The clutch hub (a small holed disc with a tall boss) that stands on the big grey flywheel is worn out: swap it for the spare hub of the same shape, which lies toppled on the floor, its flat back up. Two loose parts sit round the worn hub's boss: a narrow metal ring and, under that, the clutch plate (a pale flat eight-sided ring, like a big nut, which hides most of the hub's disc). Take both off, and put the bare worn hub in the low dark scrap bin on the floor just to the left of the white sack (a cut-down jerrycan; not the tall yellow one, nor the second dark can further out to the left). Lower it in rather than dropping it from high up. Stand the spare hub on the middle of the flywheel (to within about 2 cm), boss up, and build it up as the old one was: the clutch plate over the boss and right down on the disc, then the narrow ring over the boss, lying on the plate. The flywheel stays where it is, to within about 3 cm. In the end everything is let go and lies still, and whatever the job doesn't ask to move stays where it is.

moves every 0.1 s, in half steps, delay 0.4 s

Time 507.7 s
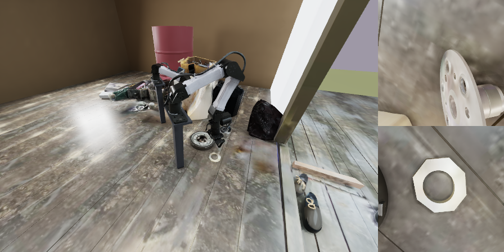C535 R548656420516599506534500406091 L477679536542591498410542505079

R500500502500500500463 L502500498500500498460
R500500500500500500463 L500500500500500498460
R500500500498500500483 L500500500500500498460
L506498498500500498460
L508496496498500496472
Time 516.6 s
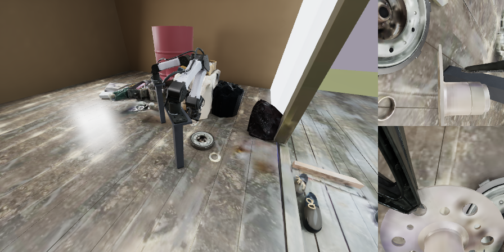C535 R509644478496582557593524472055 L506643489520558421506419442004

R502502496
R502500496
hold
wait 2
R500500498500500502460
R500500498500500502460
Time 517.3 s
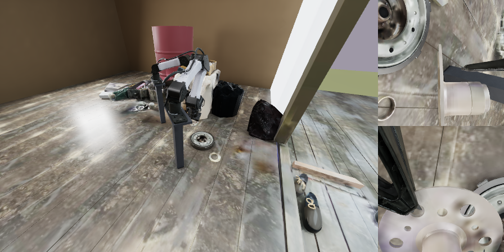C535 R509644478497582557593524471055 L506643489520558421506419442004

R500500498500500502466
R496500500502498502470
R494500500502498502470
R494500500502498502470
R496500500
R496500498
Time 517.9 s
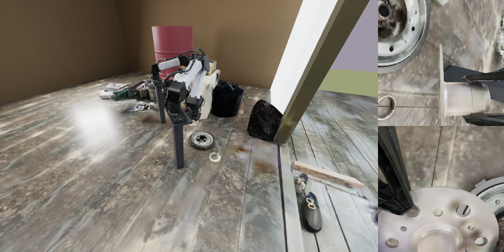C535 R510644478497583556593523471030 L506643489520558421507419442004

R494500500
R494500500
R496498500
hold
R498498502
R498498504
R496498502
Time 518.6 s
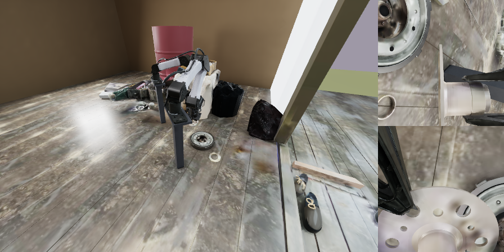C535 R509644478497582557593524471030 L506643489520558421507419442004

R496498502
L502500500498500498537
L502500500498500498537
L498504502500500502522
R508498502 L494512504
R510498502 L494512504
R510498502 L494510502
R508498502 L486494528
R508498502 L479476552
R508498502 L483468554
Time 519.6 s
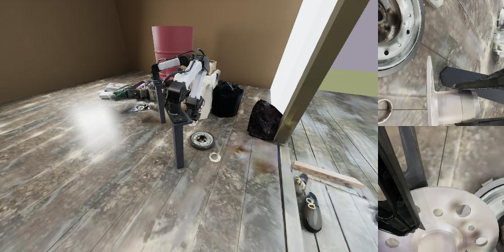C535 R508644478494582557593526472030 L507642489521556420504418443039

R506498502 L493454556508502492500
R504498502 L495448556516506490500
R502498502 L501450548518506486500
R502496502 L512454540528508482500
R502496504 L512462538540508482500
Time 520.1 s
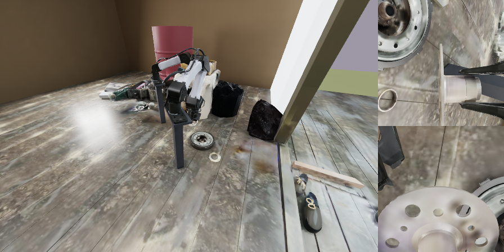C535 R509644478496582557593525471030 L505638496520559422509419442039

R514504498490504500490 L510458544550508483500
R526512492480508502490 L513456548554508479500
R544516490472512500490 L503458554556510481500
R566510507472516494490 L491462558558514483500
R578508513472518490490 L479462564560516487500
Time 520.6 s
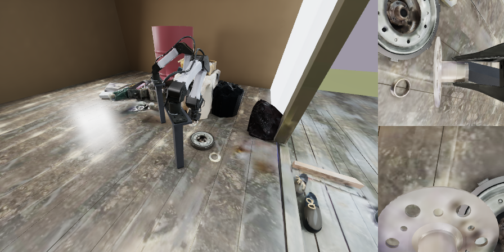C535 R508646475494585552592525469030 L507625505520571433504431428039

R578508509470518490490 L475460566560516487500
R574512501468518492490 L471458570560518487500
R574514499466520492490 L465458574558520489500
R572514501468518492490 L461462574556520491500
R564518499472516492490 L461470568552518493500
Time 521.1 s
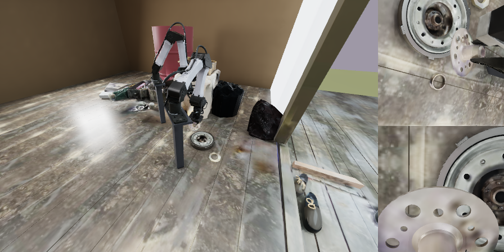C535 R515651471495596529588518457030 L505614513520587454495454411039

R552522489474514494490 L463478560546516495500
R528526480480512496490 L473492546534512498500
R512536476484508498490 L476498540528510500500
R506540478486506500490 L476500534524508502500
R506542480488504500490 L476498532522508500500
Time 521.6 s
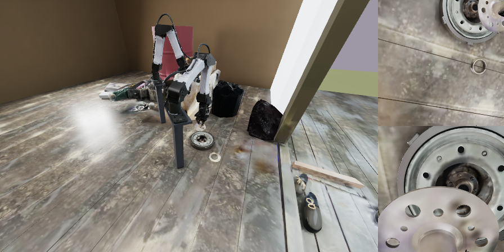C535 R527653472500600509584505445030 L499603523521595479482482403039

R506536482488504500490 L478498528520508500500
R506532484490504500490 L476502526518506502500
R506530484490504498490 L476504526518506502500
R504530484490504500490 L476504524518506502500
R504532482490504500490 L476504524518506504500
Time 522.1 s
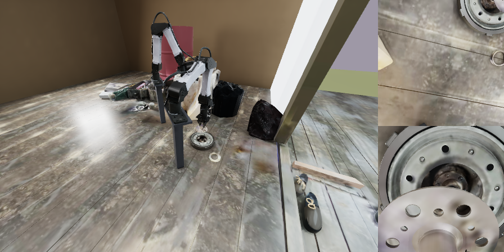C535 R528658470500600505583503444030 L497601527521597486479490403039

R502528482490504500490 L478504522516504504500
R502522482492504500490 L482506520514504502500
R502516482492504500490 L486508516512504502500
R502514484492504500490 L484510516510502502500
R500514484492504500490 L484512514510502504500
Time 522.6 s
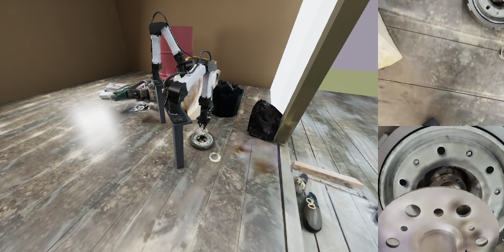C535 R529661471500600503582502443030 L495599529520597490477495403039

R500514484492504500490 L484512514510502504500
R498512484494502500490 L488508512508502502500
R500508490 L490508508506502502500
R502502496 L494506506
hold
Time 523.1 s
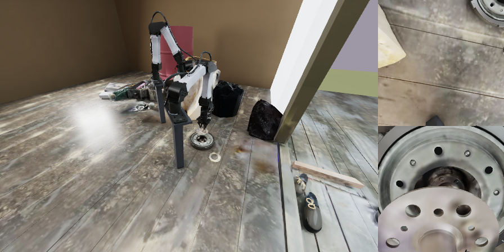C535 R529663470500600501582501442030 L494599530521598492476498403039

hold
hold
hold
R504526502
R506548502
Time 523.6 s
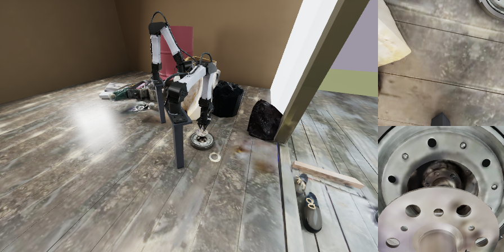C535 R529664468500600499581500442030 L493600531520598495475500403039

R506560498
R498542492
R500534498
R504528508
R506530510
R502526504
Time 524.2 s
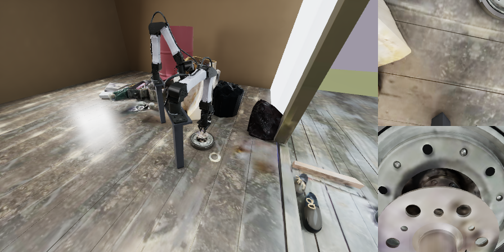C535 R530672467499600498581499441030 L493600531520598495475500403039

R500524500
R500520502
R502518504
R502518504
R504516504
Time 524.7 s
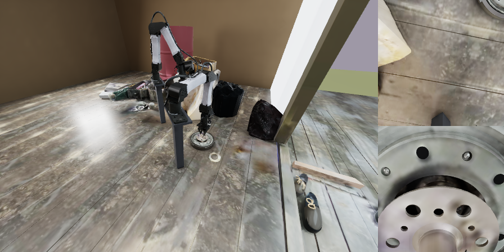C535 R530677468499600498581499441030 L493600531520598495475500403039

R502512504
R502506504
R502504504
R502502504
hold
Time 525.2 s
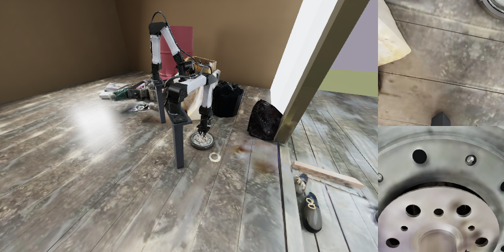C535 R530680468499600498581499441030 L493600531520598495475500403039

hold
hold
hold
hold
R498504500
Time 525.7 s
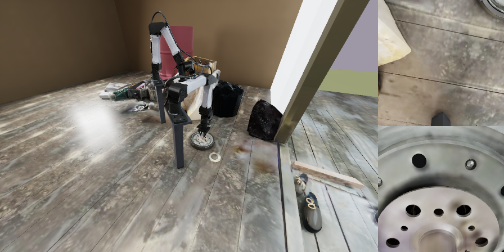C535 R531680468500600499581500441030 L493600531520598495475500403040

R498510498
R498508498
R500504500
R500504500
R500504498
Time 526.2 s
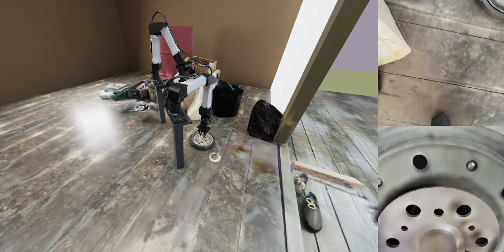C535 R530681468500600499581500442030 L493600531520598495475500403040

R500504500
R500504500
R500504500
R498504498
R498502498
R498502498500500500540
R498502498500500500540
R498502496500500500540
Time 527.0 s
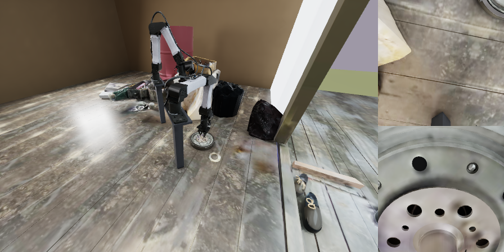C535 R531681468500600499581500442033 L493600531520598495475500403040

R498500498500500500524
R498498498500500500518
R496498498498500502507
R496498496
hold
hold
